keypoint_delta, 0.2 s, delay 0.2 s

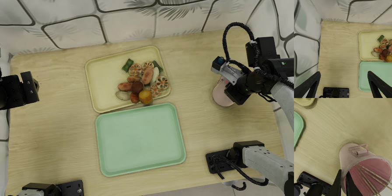R 271 677 219, -15 98 12, 69 2 72, 9. L -321 494 166, -11 88 45, 97 0 23, 94. Camera 792, 0 96 28, 100 0 0

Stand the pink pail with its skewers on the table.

R502512500498498510490497503 L500500500
